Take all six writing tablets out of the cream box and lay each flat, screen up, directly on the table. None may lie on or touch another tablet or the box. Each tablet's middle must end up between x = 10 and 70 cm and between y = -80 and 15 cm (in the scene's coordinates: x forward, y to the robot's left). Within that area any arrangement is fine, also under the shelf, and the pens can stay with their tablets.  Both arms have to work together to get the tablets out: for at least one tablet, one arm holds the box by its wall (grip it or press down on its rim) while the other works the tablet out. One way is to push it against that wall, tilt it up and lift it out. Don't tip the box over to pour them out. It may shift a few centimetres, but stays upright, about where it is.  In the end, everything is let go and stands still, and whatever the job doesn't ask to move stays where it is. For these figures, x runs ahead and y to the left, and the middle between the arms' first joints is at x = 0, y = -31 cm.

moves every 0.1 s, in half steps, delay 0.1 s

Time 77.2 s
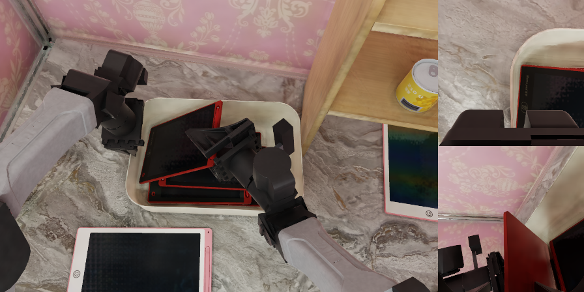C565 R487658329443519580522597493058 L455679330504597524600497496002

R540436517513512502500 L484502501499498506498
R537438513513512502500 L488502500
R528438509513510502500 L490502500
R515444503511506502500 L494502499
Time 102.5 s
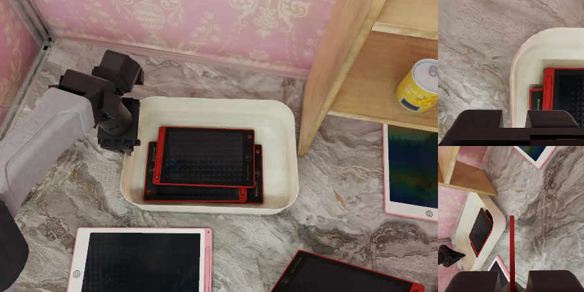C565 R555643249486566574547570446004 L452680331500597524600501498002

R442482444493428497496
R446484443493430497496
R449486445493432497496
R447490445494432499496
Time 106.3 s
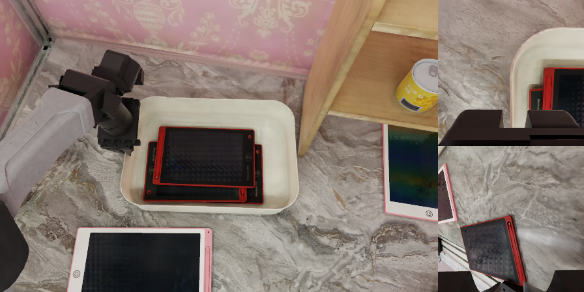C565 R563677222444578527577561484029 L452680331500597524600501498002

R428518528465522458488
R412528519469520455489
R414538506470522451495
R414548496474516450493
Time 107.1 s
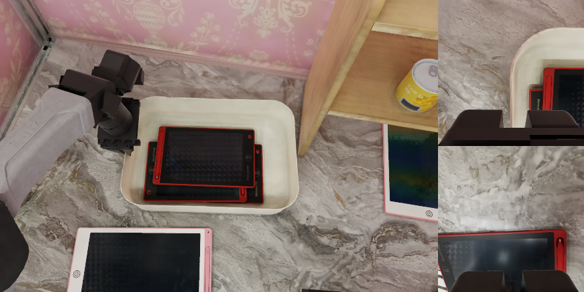C565 R537685228484598508598517495000 L452680331500597524600501498002

R476542501498502492500
R487538498
R496540491
R503534483495502497500
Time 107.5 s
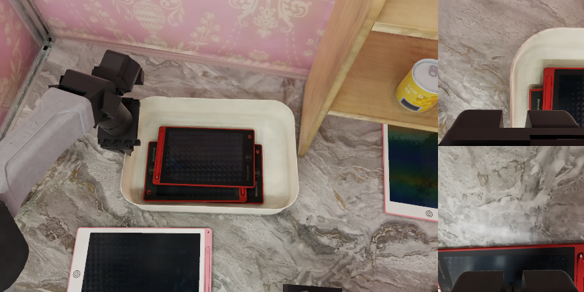C565 R532690231486598511599514495000 L452680331500597524600501498002

R509530474491500496500
R530526486493494495500
R549522501493486495500
R572522515493486495500
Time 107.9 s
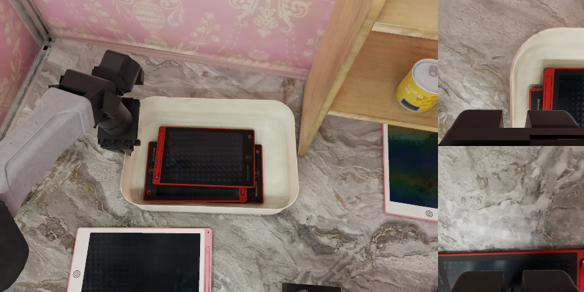C565 R533691232486598511599514495000 L452680331500597524600501498002

R582522523493486497500
R578518524492490500500
R576518526493490497500
R561518519495492495500
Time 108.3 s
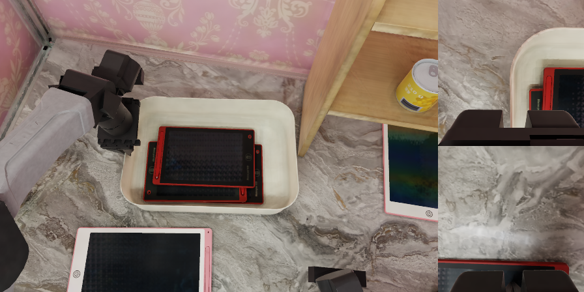C565 R544692238484598510599516494000 L452680331500597524600501498002

R545516510495496493500
R529512501495496493500
R520508496495498493500
R515486493497498493500
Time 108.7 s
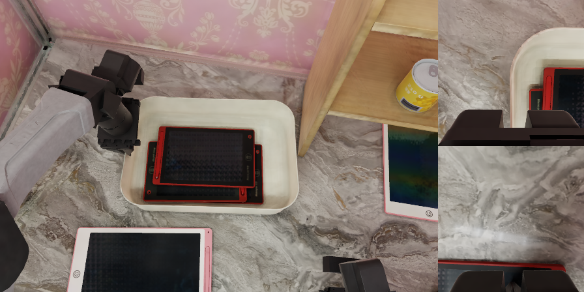C565 R549692241484598509599516495000 L452680331500597524600501498002

R511464494497500494500
R505444503
R501430514506500499500
R499450515508500500500
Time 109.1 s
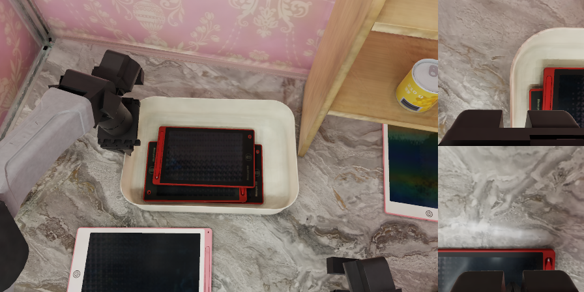C565 R551685239488599505599513494000 L452680331500597524600501498002

R498478511506500501500
R500496502
hold
hold
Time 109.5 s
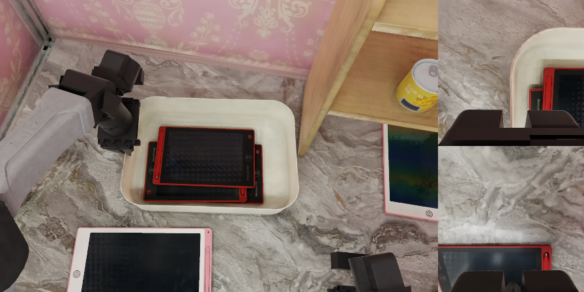C565 R551681240487599507599513495000 L452680331500597524600501498002

R482514489500504500500
R463528479500510500500
R449544467500508500500
R448558451494506499500
R467556457492502500500
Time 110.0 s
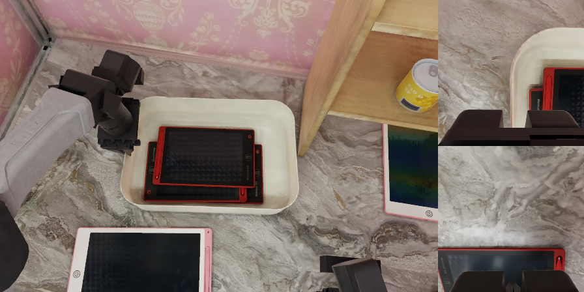C565 R546684240487599510599514495000 L452680331500597524600501498002

R488552470493502497500
R499548476493502497500
R501548473489502496500
R503542471489500496500
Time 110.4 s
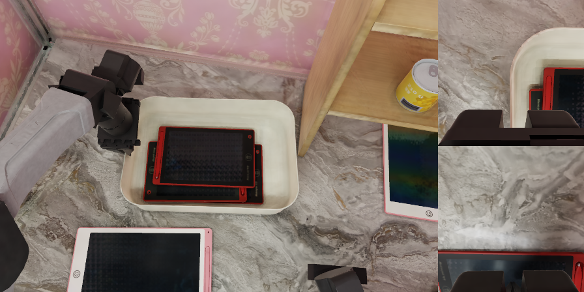C565 R543689238486598512599515495000 L452680331500597524600501498002

R503538473489498498500
R513530481491496498500
R524526489491494498500
R538526497491494498500
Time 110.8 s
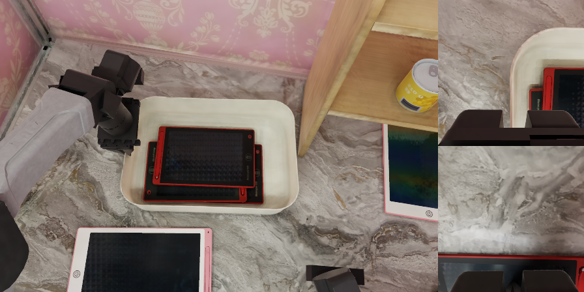C565 R543692238485598511599515496000 L452680331500597524600501498002

R550524507493494495500
R555524510494496491500
R553524510494496489500
R541524502493496487500
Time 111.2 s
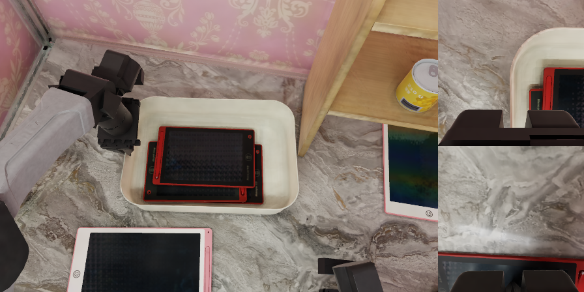C565 R547692241482598510598519494000 L452680331500597524600501498002

R530522496493498487500
R525512491493498487500
R523504492493500487500
R521484492496500489500
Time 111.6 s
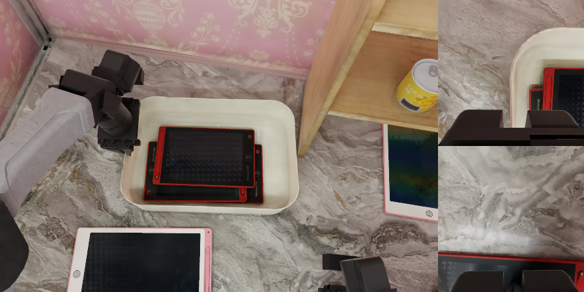C565 R549691242482598510598519495000 L452680331500597524600501498002

R512464498497500493500
R505444507
R501432514508500500500
R501452514508500500500
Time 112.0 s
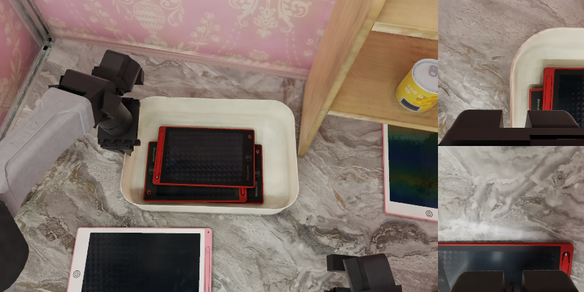C565 R551685240488599504599513494000 L452680331500597524600501498002

R500476510506500501500
R501496504
hold
hold
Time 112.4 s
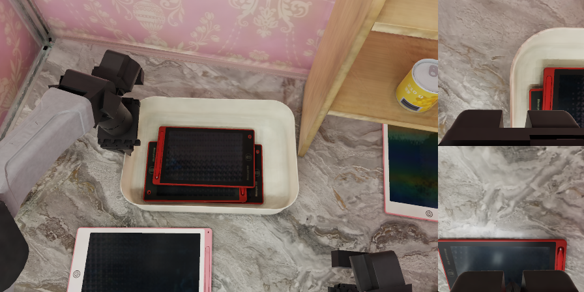C565 R551681241487599507599513495000 L452680331500597524600501498003

hold
R494480522504502497500
R488462541507504497500
R470450589515506493500
R455454617519506492500
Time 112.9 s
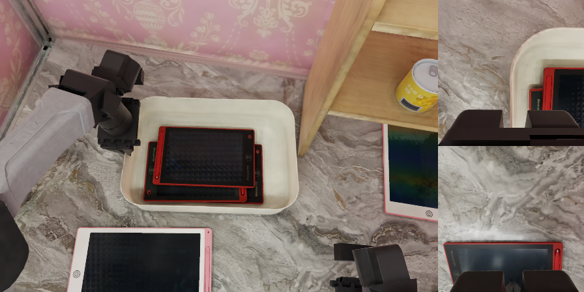C565 R551676246488599512599513494000 L452680331500597524600501498003

R444464631520506490514
R440470636524506489509
R437474640528504488533
R437476638528504488522
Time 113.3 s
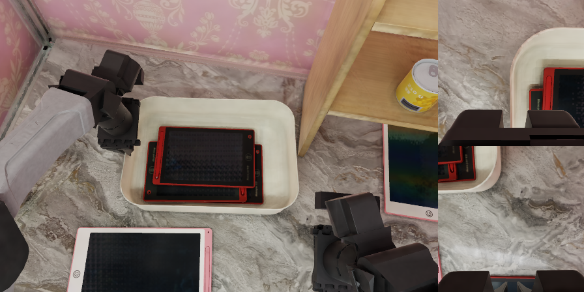C565 R542668269492596526599509496016 L452680331500597524600501498003

R435484639529504490524
R433490641529504492506
R435506641528504497505
R435518639526504499500
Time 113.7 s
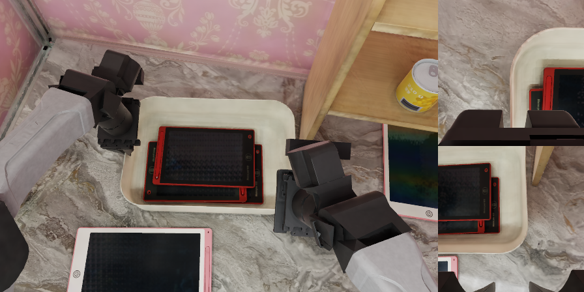C565 R534663290495591542600506497045 L452680331500597524600501498003

R437542636523504502500
R436560632521502502500
R444578611515502501500
R452586591510502498500
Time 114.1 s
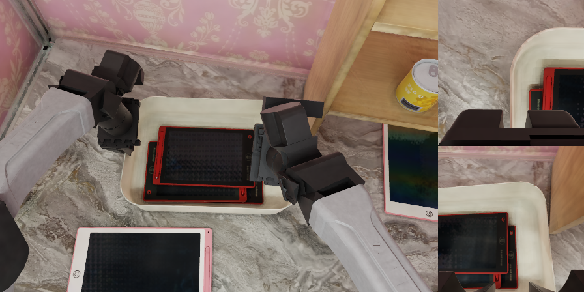C565 R524666319495580559600509497044 L452680331500597524600501498003

R461582560
R465574541501500496500
R471552518
R475534509
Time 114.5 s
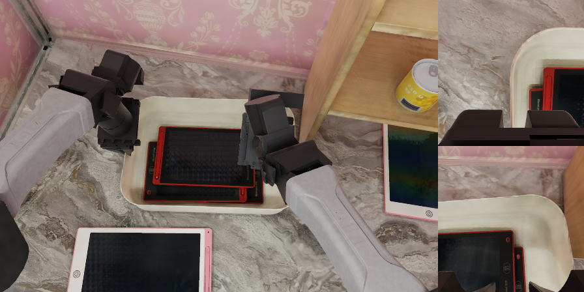C565 R520676329497578562600507496044 L452680331500597524600501498003

R478524502
R478522502
R480526500
R480528500
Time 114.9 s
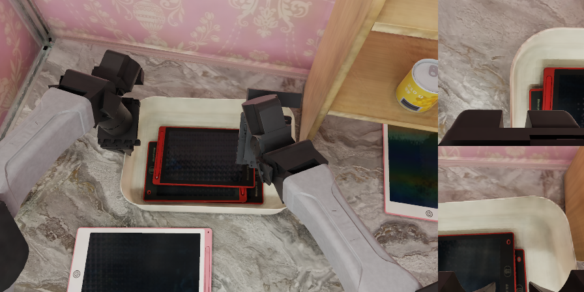C565 R520676330497578563600507496044 L452680331500597524600501498003

R481526497
R489520496
R496508499
hold
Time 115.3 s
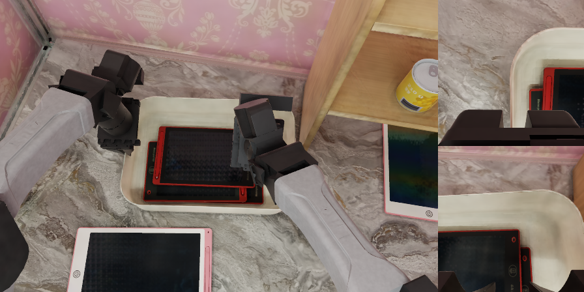C565 R518679329497578562600506497044 L452680331500597524600501498003

hold
hold
R500522500
R500546500
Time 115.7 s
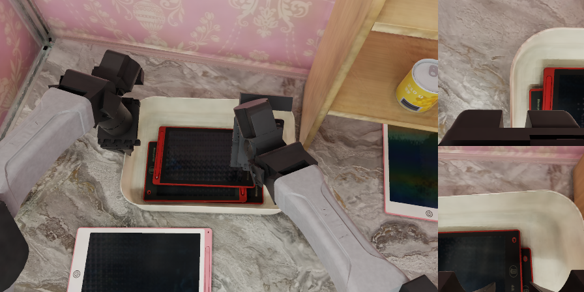C565 R517679330497578563600507497044 L452680331500597524600501498003

R505560493
R510576476487500494500
R511572473485500495500
R510558478489500496500
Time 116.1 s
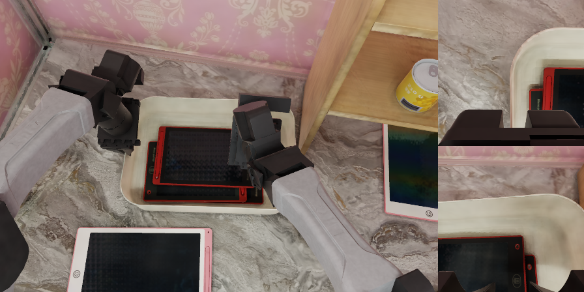C565 R516683332496576565600508497044 L452680331500597524600501498003

R511554473487500494500
R512562467482500493500
R508558468484500493500
R505550471487502494500
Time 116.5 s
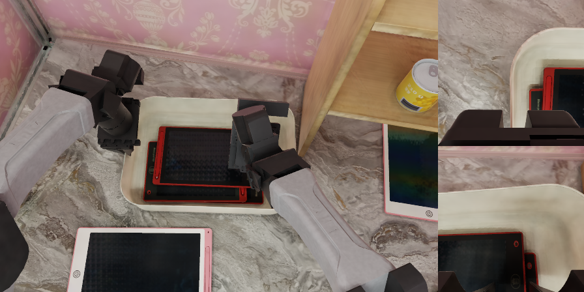C565 R516687332496577564600508497044 L452680331500597524600501498003

R486538472489502494500
R468534472489502496500
R450534473489500496500
R438534475489498498500
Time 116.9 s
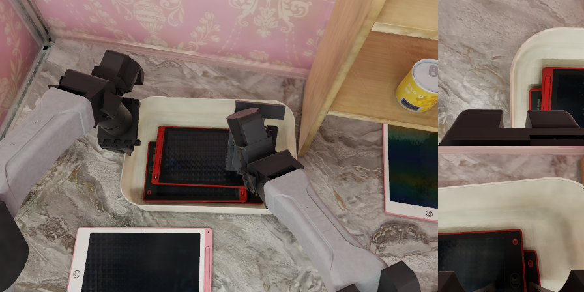C565 R515688331499577563600506494044 L452680331500597524600501498003

R437536478490496500500
R439536477490496500500
R458520484492496502500
R474504491496496503500
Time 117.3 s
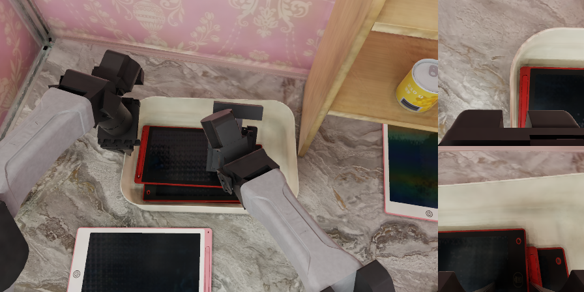C565 R505688331498577564600506495044 L452680331500597524600501498003

R485478499503496506500
R485454507510496508500
R499442506509494506486
R511432506509494502486
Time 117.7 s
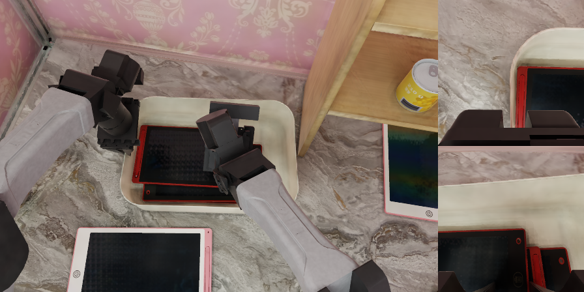C565 R504688331499577564600506495040 L452680331500597524600501498003

R536440497502494498474
R557444489497492494482 L506500499
R559446489497494494480 L506500499
R549452489498496498500 L506500499
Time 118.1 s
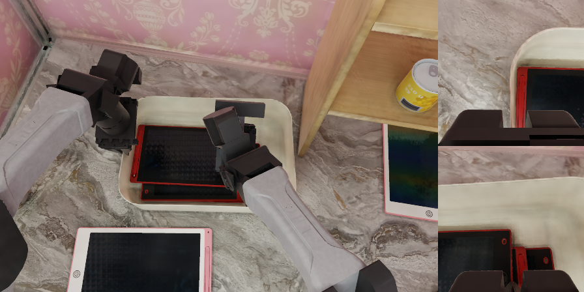C565 R509686331501578563600502495000 L451680331499597524600501498003

R532462484 L506500499
R521474482 L506500499
R517476482 L506500499
R517474482 L504500499
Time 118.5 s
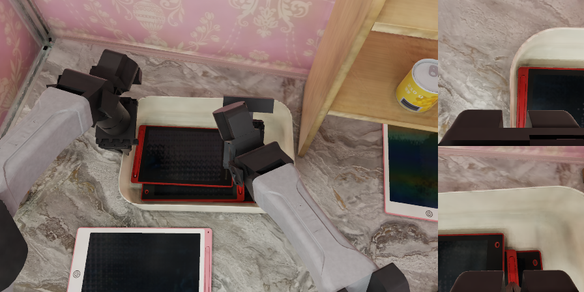C565 R512684332501578563600502496000 L451680331499597524600501498003

R517474482
R515472485
R513470491
R508476498
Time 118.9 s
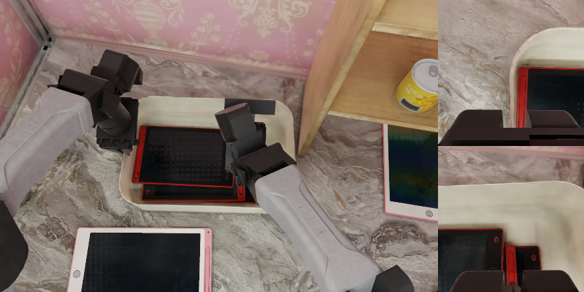C565 R513684330501579561600501497000 L451680331499597524600501498003

R504488497
hold
R501510496
R502510498
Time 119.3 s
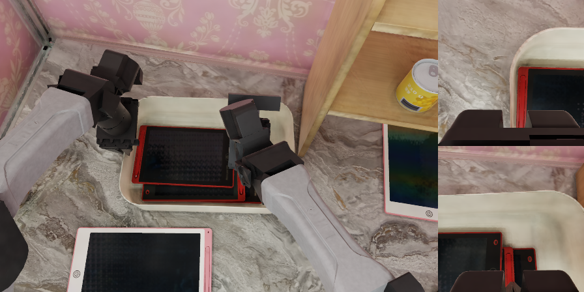C565 R514680330500578563600502497000 L451680331499597524600501498003

R500506498
R500506500
R500506500
R500504500
R500506500
R500506500
R500506500
R496514501
R494522501
R492534502
R488544502
R488548500
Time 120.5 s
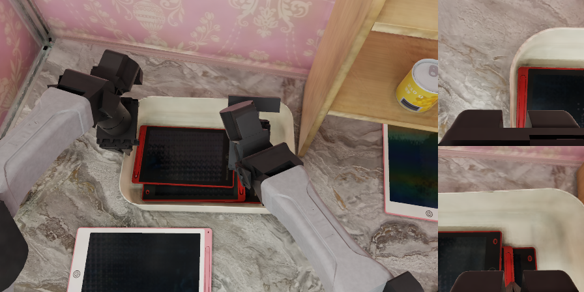C565 R514681330500578563600502497000 L451680331500597524600501498003

R487552498
R489552496
R491550496
R491548496
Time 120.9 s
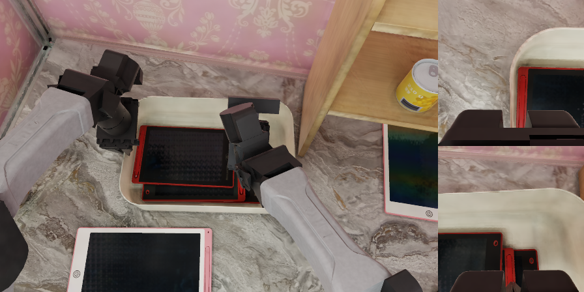C565 R514682331500577564600503497000 L451680331500597524600501498003

R491546496
R491544496
R491542496
R491542496
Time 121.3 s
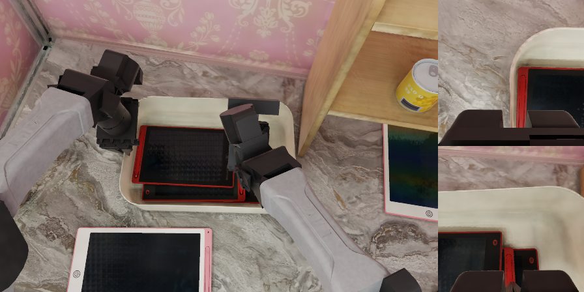C565 R514683330500577564600503497000 L451680331500597524600501498003

R491540498
R493536495
R491520496
R492504500
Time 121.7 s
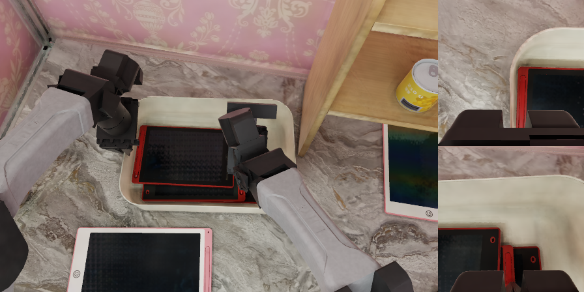C565 R514688330501579562600502497000 L451680331500597524600501498003

R494494501
R498494502
R500496502
R501496504
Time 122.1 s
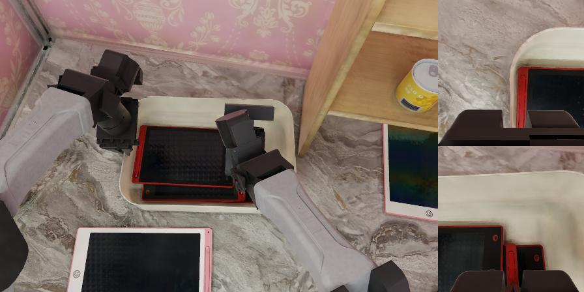C565 R513689330500579562600502497000 L451680331500597524600501498003

R502496502
R502496502
R502496502
R502496502
R502496502
R502496502
R502496502
R501510496497500496500
R502524489493500495500
R496522491493500495500
R488522492493500497500
R481520496493500497500
R473518499493500497500
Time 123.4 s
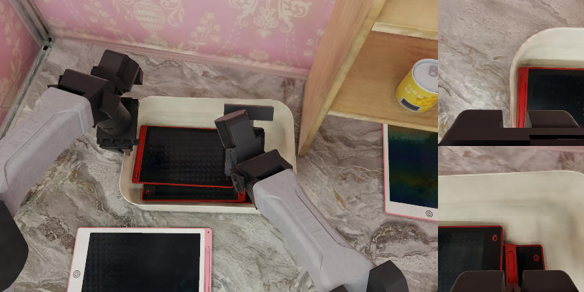C565 R513689330502579562600500496000 L451680331500597524600501498003

R463518499
R455520497496496501500
R460518495496496503500
R470518492494496503500
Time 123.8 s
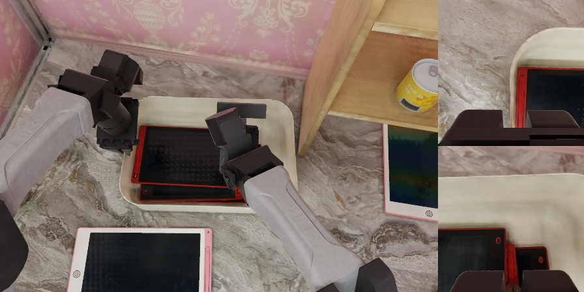C565 R511689331505579562600497495000 L451680331500597524600501498003

R476520492493496503500
R476520492493496505500
R476518492495496505500
R478520490495496505500
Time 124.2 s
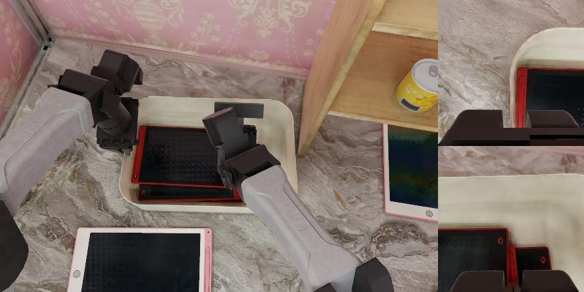C565 R510689331505579561600497495000 L451680331500597524600501498003

R478518492495496505500
R478518492495496505500
R480518490495496505500
R482518489495496505500
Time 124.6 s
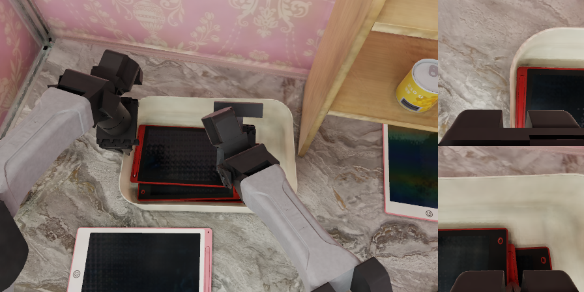C565 R510689331505579561600497495000 L451680331499597524600502498003

R484518489495496505500
R484518489494496503500
R484518489494496503500
R484516489494496503500
R486518489494496503500
R486518489494496503500
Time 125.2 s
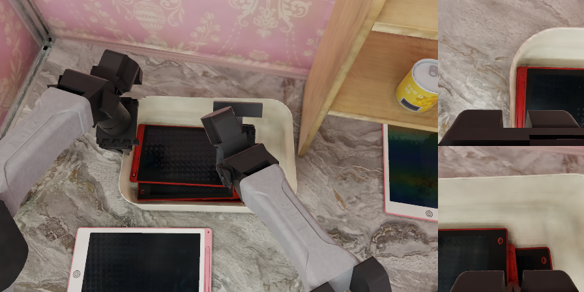C565 R510689331505579561600497495000 L451680331499597524600502498003

R486518489494496503500
R486518489494496503500
R486518489494496503500
R478494490504496522500
R470472493516496540500
R471460485520498553500 L506500497
R475450476518500560500 L513500495
R473430475519502570514 L513500493
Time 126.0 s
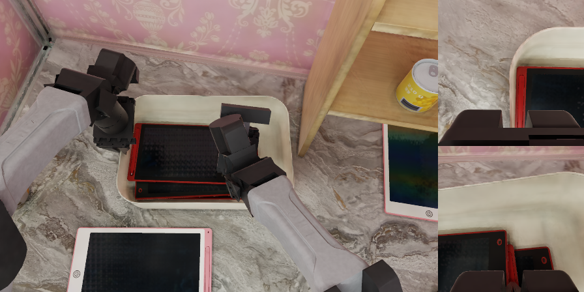C565 R508689333496571570599512493000 L449680332498597525600502500003

R468408473525504577507 L513500495
R465392474521500577512 L513500495
R454378474517496576506 L513500495
R452362481512492575517 L511500496
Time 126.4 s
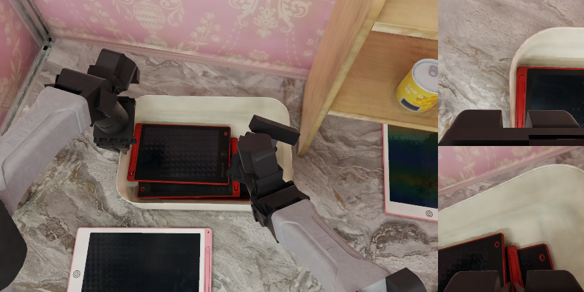C565 R509688332483559579590542488007 L449680332498597525600503499003

R441350481513488577511 L511500496
R431344483515488577516 L511500496
R423338482517486578511 L513500495
R415340480517484578517 L517500495497502493496
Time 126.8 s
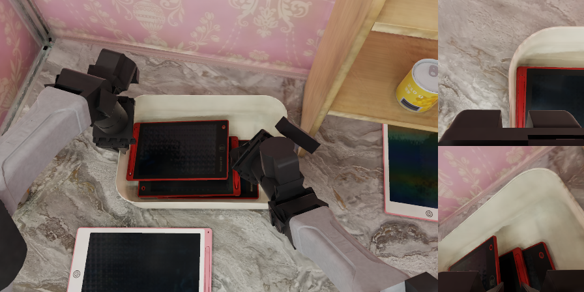C565 R509682333473551582573566483025 L448680332496597525600505499004

R409350473513482577511 L521500492496504491496
R405372463510480573516 L523500494496504491495
R408400457505482566510 L521500494496504491495
R410430454501482557514 L519500494497504493495
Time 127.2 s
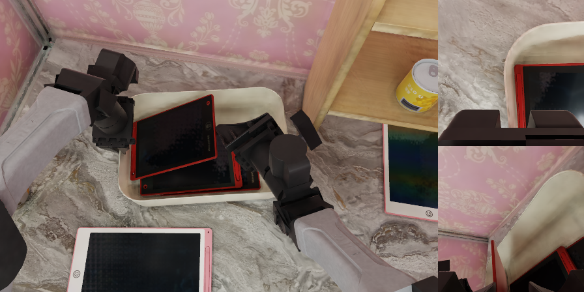C565 R502666337460531587547588491044 L448680332496597525600504500005

R419456459497484549507 L515500495499504494495
R465468468495488527500 L506500499
R517482482493496505500 L491500504
R547478501498506498500 L469500508502494508500
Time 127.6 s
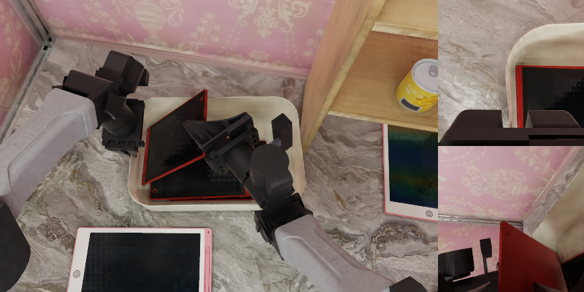C565 R485655331443514581520598497056 L456680330505597523600496495003

R551460511506510499500 L460502512502492512500
R549456513508512498500 L460502512502492512500
R547454513510514498500 L465502511502492512498
R547452513510514498500 L467502510502494512498
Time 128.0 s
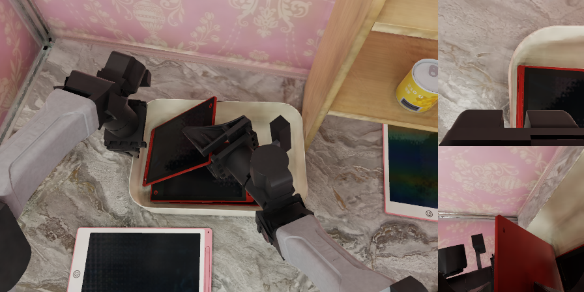C565 R485657330441517579521598494056 L456680329506597523600496494002

R547452513510514498500 L473502509502494510498
R541448514510514500500 L483502507503496507498
R529442511512510500500 L489502506
R513448506513506502500 L493502503
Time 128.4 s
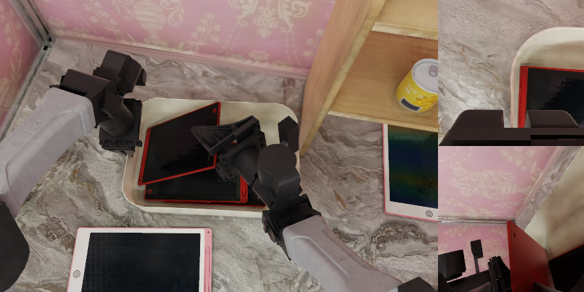C565 R490657331444518581521597493057 L453680330502597523600499496002

R506468501508504500500 L494502503
R502494502 L494502503
R500508502 L496502503
R500510500
